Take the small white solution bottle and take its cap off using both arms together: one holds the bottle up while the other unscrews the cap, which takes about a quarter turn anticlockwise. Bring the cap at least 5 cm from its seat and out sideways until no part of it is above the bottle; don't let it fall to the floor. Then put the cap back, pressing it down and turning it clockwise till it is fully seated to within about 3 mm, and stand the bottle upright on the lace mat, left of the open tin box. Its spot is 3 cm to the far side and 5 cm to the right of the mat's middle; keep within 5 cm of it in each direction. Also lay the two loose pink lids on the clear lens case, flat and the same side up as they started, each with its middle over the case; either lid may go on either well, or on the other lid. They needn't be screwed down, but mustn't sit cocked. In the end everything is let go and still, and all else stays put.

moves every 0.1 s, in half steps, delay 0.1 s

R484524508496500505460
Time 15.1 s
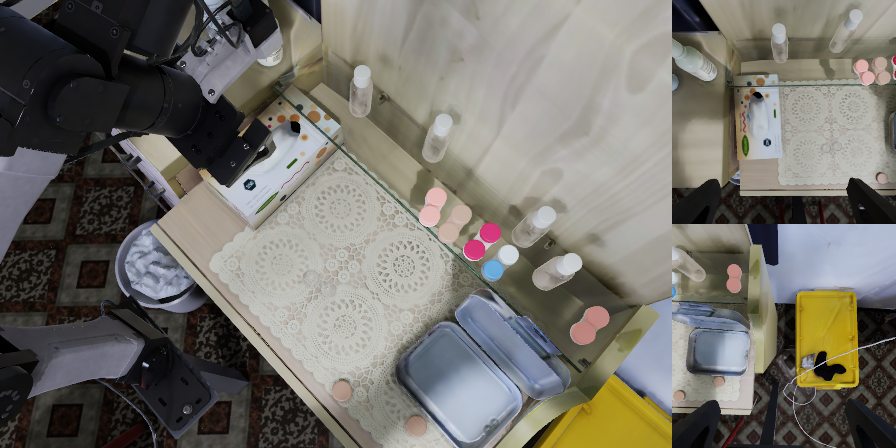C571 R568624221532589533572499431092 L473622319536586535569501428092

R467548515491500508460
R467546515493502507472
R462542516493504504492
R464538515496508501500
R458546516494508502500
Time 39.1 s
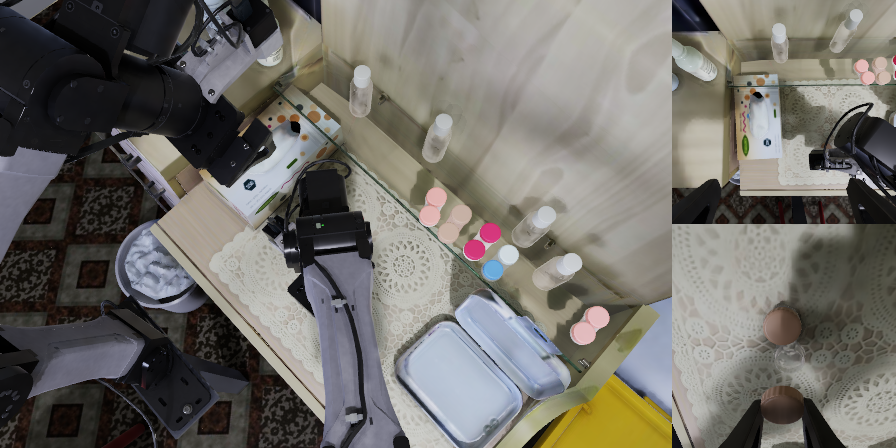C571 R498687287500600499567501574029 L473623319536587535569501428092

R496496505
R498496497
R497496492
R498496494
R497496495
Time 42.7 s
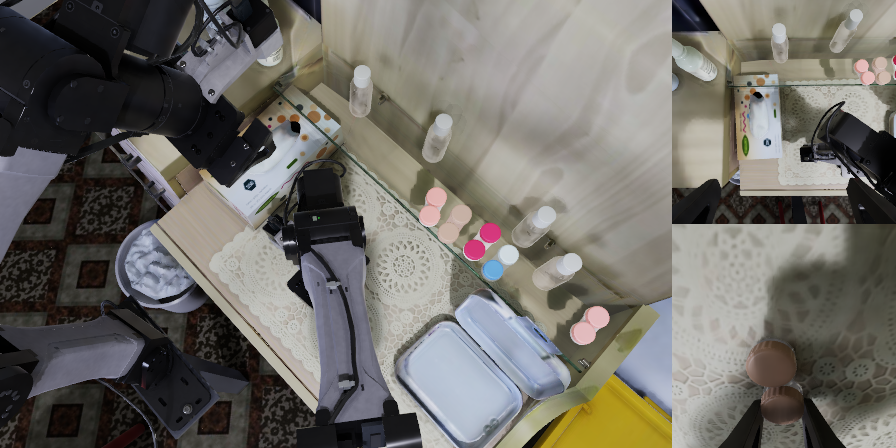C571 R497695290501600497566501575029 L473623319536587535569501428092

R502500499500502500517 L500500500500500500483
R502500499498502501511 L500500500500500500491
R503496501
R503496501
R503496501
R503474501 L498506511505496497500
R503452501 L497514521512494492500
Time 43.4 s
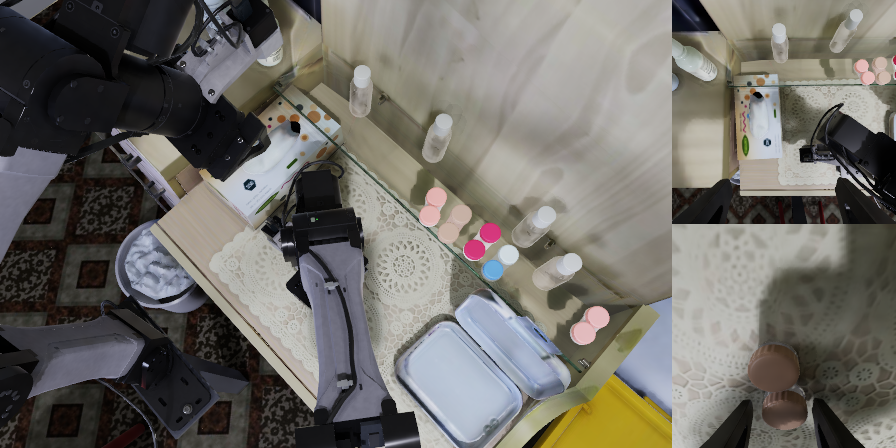C571 R497696290501600497566501575045 L473623319536587535569501428076

R504424499500504500500 L495518532517492489500
R507406496498508501500 L495510539523488484500
R508400487497510502500 L500500546527488482500
R517406479498526504500 L500502553530488480500
R525416469497540507500 L498504562533484478500
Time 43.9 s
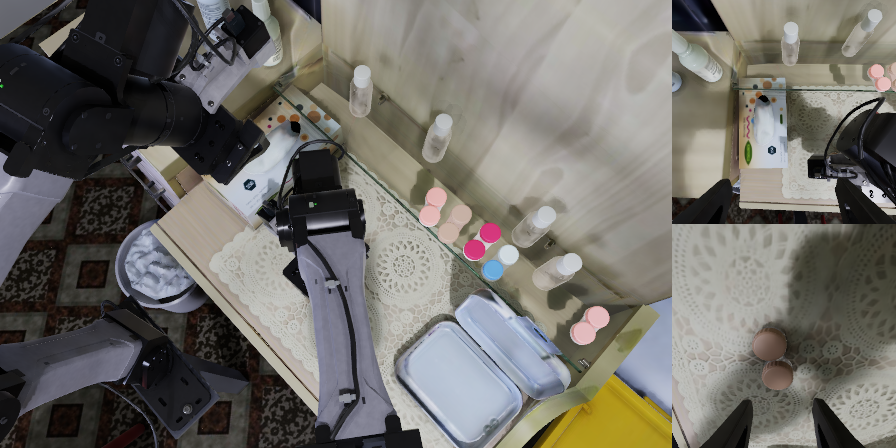C571 R496683292501600499568500574045 L472630323538582543573503431076

R531428464497550509500 L499506566536482475500
R536420471502558511500 L501502569538482474500
R535418474506560513500 L500496572543482474500
R530422473506562513500 L500492575543482474500
R528432469503562512500 L500490575544482473500
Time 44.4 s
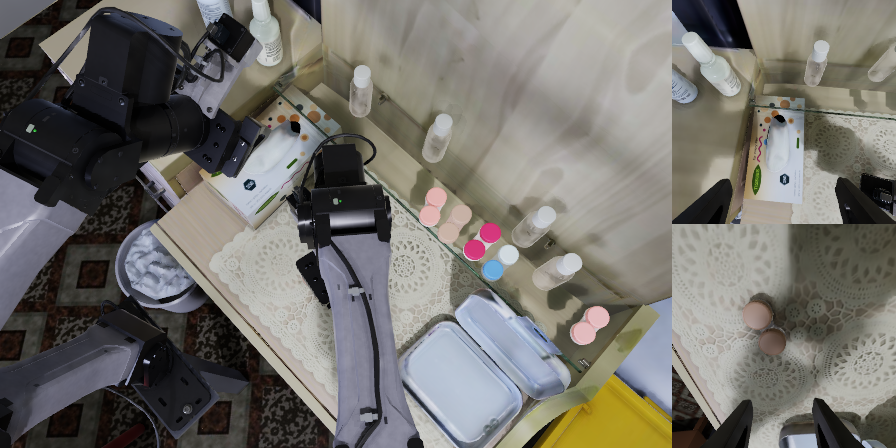C571 R502677289497600498587503550045 L470639331541571558579504439076

R528438467503562512500 L498486576544482473500
R528442467502562513500 L495484575544480473500
R529440468503562512500 L494480574546480471500
R529436471506562513500 L494476574548480470500
R528438469505562514500 L493474572549480472500
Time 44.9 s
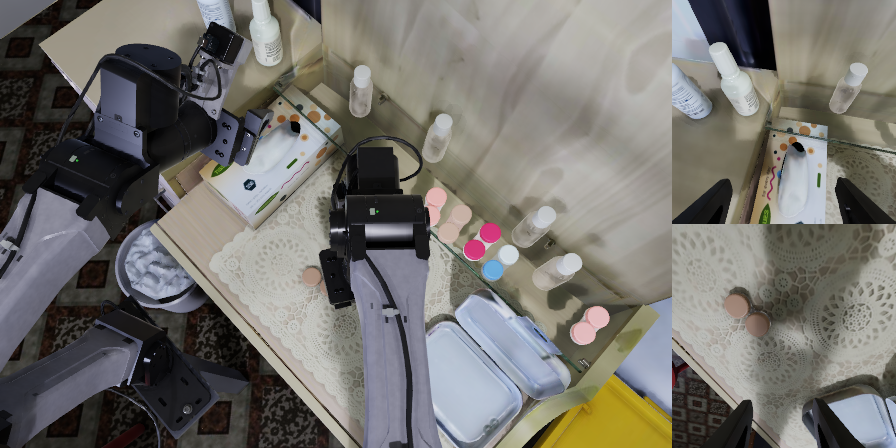C571 R507672285493600499598507520045 L470646340541557571584505447076

R528438469505562514500 L491472573549480472500
R528440469505562514500 L491474573549480472500
R526442468503562512500 L490482572546480471500
R526440468503562512500 L491484569546480471500
R526440468505562511500 L493478565547482473500
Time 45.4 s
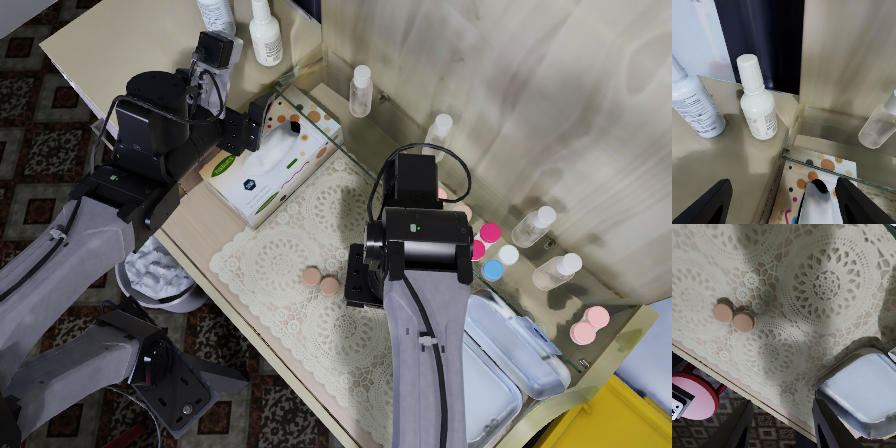C571 R513665282489599504598512482045 L469654351539537584590503457076

R526442468505562511500 L493474561550484474500
R528442467503562512500 L494470552548486475500
R528442469505562511500 L494468545546488476500
R528444467503562512500 L496462537543492478500
R527444465505560511500 L496462529540494480500
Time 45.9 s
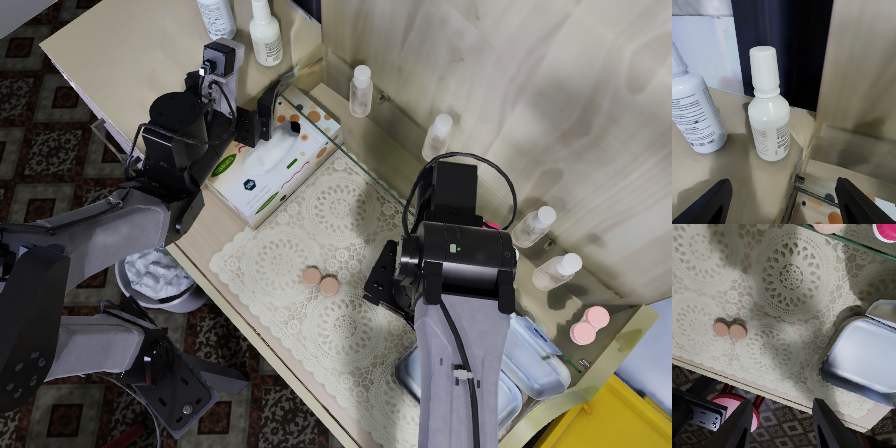C571 R518660279488599509586515452045 L470661360537521591592502462076

R527444465506560513500 L492462520533494485500
R527444465505562511500 L492464513527494487500
R526444468505560511500 L491466508521494488500
R523448470505556511500 L489472505516496492500
R515454473504544509500 L489480502512496492500
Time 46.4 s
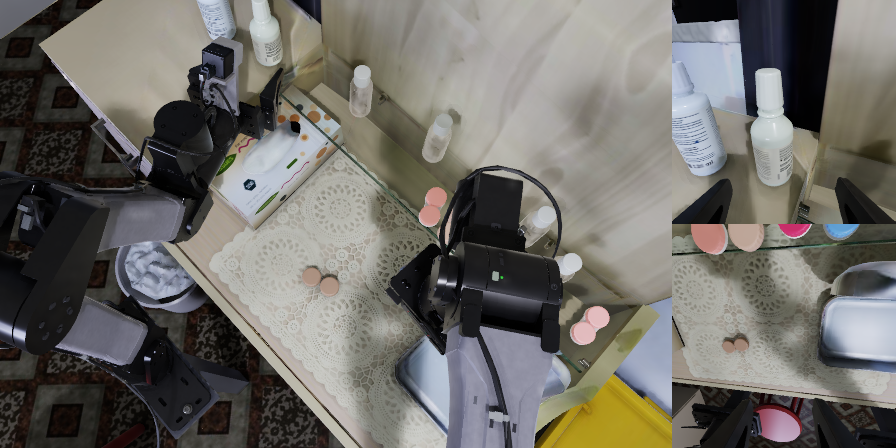C571 R524655276488598514564519425045 L470659363537508593593502463076

R514454474506538508500 L489486502508496494500
R512456475506534508500 L491490501507496496500
R513454477507532507500 L491494501504496495500
R510456479508526504500 L491496501504496495500
R507456478508522504500 L492496503
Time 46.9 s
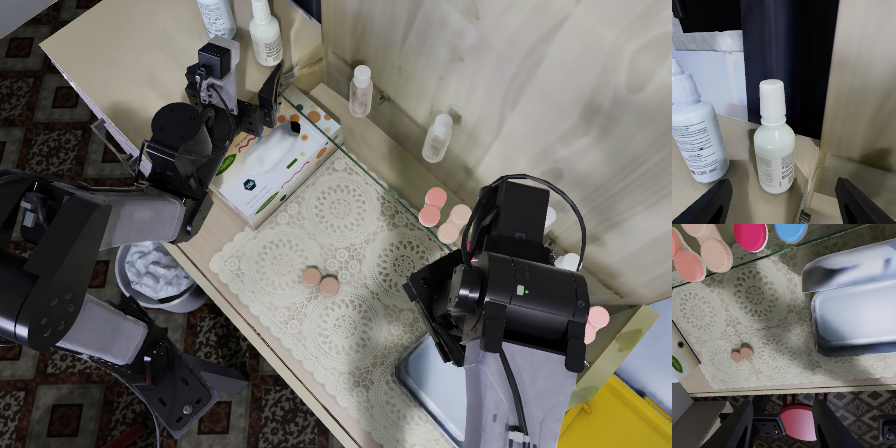C571 R527652275488598516547520414045 L470657363536504593593501464076

R507456478508522504500 L496498501
R510458479508524504500
R513456479508524504500
R508460480507518503500
R505462482507512503500
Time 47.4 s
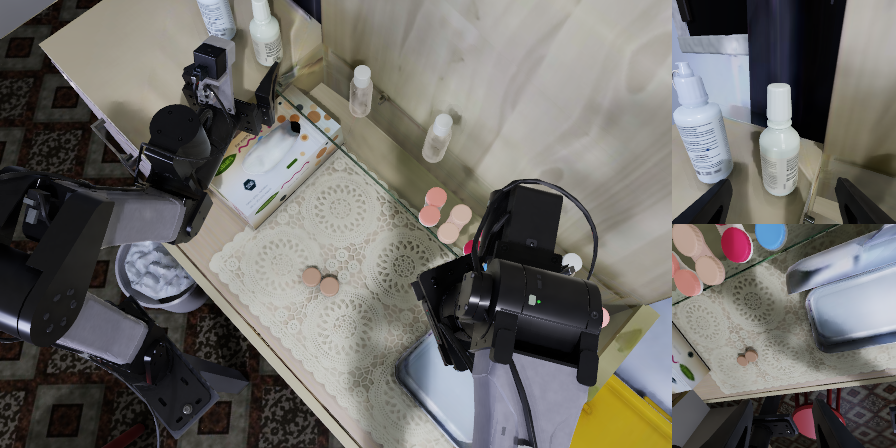C571 R528651273488598517536520409045 L469657363535502594594500465076

R502462484508508502500
R503462486510506501500
R503462486510506501500
R503462486510506501500
R501468487508504502500
